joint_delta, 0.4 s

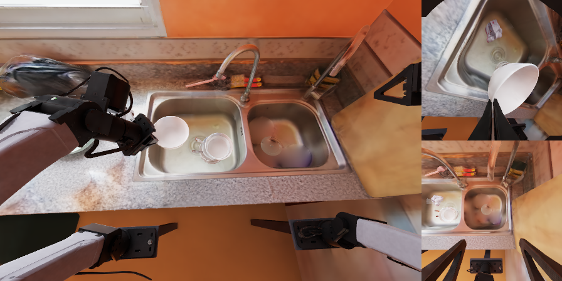R joints -14 75 99 -84 -6 -11, 273 -353 515, 50 0 -87, 0 -100 0, 92. L joints -12 78 57 -49 14 -51, 280 214 315, 26 -28 -92, 54 -75 38, 4. Camera 62 56 748, 44 -4 -90, -4 -100 2

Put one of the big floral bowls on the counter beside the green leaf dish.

L632445474448574616496
